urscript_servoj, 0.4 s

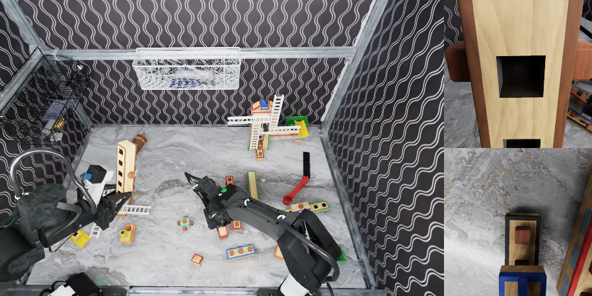R joints 45 93 63 -48 6 26, 241 -88 76, 20 7 -98, 32 -95 0, 5. L joints -29 42 62 -46 1 1, 205 157 339, 73 -53 -43, -59 -81 1, 32. Camera -101 -108 914, 62 1 -79, 1 -100 -1
servoj([0.7934, 1.6212, 1.0912, -0.8345, 0.1031, 0.4482]) # right
rq_move(241) # right
servoj([-0.5022, 0.7286, 1.0856, -0.7963, 0.0227, 0.0104]) # left
rq_move(169) # left

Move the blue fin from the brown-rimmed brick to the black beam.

servoj([0.7939, 1.6241, 1.0777, -0.8160, 0.1037, 0.4552]) # right
rq_move(255) # right
rq_move(255) # left
